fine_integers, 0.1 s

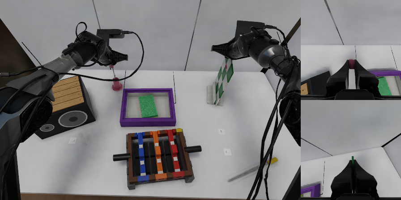R 575 -324 204, 70 -14 -70, -19 -98 0, 5. L 568 159 165, 61 -1 -79, -2 -100 0, 13. Camera 3 -16 637, 61 1 -79, 1 -100 0
57503,-32410,20352,28137,-2670,11819,492,56761,15936,16453,29663,-299,10067,1344

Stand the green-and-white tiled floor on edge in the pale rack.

57322,-32413,19291,28279,-2682,11467,0,56761,15937,16449,29667,-300,10064,0
